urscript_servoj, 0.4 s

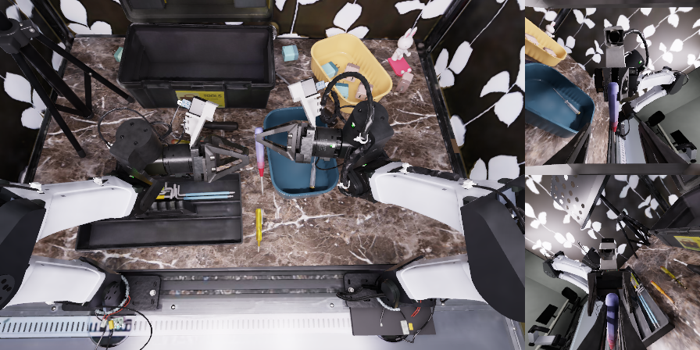R joints 25 89 35 54 -61 50, 271 -19 221, 8 100 0, 64 -5 -77, 15. L joints -26 88 28 62 60 -49, 242 21 200, 6 -100 1, -65 -3 76, 64. Camera 0 0 700, 38 -3 -93, -1 -100 3
servoj([0.4325, 1.5574, 0.6128, 0.9458, -1.0626, 0.8719]) # right
rq_move(216) # right
servoj([-0.4589, 1.5343, 0.4820, 1.0803, 1.0540, -0.8564]) # left
rq_move(82) # left

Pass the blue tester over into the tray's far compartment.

servoj([0.4776, 1.5387, 0.6869, 0.9462, -1.0533, 0.8622]) # right
rq_move(255) # right
servoj([-0.5066, 1.5119, 0.5368, 1.0869, 1.0095, -0.8592]) # left
rq_move(79) # left
